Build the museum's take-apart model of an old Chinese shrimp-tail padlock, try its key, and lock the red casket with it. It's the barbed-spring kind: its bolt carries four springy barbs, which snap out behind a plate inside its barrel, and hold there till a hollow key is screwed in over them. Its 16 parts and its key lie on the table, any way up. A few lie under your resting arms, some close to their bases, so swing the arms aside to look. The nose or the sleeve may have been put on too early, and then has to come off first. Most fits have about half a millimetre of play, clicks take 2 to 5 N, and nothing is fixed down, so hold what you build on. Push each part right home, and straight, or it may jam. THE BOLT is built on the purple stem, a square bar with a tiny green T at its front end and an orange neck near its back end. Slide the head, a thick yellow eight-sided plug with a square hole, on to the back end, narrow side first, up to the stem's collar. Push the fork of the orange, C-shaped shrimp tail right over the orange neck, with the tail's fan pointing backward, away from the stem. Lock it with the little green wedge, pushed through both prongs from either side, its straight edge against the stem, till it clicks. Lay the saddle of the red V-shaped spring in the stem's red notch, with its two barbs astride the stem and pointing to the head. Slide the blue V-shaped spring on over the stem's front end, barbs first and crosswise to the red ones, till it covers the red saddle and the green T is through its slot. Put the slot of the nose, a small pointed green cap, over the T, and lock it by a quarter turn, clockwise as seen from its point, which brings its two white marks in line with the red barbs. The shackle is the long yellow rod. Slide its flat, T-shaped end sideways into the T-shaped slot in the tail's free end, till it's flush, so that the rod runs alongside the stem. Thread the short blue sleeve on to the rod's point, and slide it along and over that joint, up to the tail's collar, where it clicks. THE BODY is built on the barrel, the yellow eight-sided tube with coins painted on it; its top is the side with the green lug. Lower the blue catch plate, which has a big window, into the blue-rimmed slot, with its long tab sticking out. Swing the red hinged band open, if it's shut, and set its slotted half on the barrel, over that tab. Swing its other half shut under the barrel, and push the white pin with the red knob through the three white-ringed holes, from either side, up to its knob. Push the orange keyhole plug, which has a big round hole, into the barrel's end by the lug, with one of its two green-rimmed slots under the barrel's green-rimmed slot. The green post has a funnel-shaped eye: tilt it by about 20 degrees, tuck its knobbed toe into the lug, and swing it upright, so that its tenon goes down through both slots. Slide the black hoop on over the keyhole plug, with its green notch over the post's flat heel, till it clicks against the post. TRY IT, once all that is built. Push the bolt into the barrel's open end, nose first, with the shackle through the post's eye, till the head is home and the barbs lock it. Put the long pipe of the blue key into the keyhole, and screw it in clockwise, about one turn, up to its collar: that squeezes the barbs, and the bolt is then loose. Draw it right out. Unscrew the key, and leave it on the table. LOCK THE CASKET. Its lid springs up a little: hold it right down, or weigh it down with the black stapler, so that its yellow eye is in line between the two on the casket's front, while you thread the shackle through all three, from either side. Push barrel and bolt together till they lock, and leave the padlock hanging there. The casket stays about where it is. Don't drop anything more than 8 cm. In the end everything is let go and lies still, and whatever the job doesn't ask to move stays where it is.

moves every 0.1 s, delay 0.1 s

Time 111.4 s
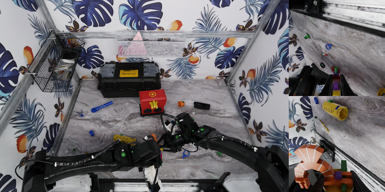C551 R514691324420560490560580498040 L516686306560578517422562491013

L504503501
L503502501
L502502502
L502502502
L502502501
